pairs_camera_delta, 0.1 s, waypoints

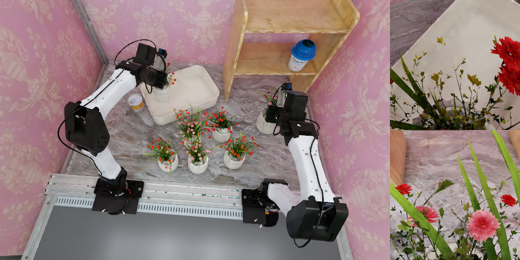R 317 -87 833, 6 -38 92, 100 8 -3, 18. L -143 -221 915, 27 -12 95, 90 38 -21, 19. Camera 902, 1 -49 -87

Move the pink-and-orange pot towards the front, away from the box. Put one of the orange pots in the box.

R: position x=+18 y=+12 z=-15 rotation rx=+2.2 ry=+0.5 rz=+0.6 grip=-18 | L: position x=-7 y=-43 z=+4 rotation rx=+3.9 ry=+0.0 rz=-2.8 grip=-19
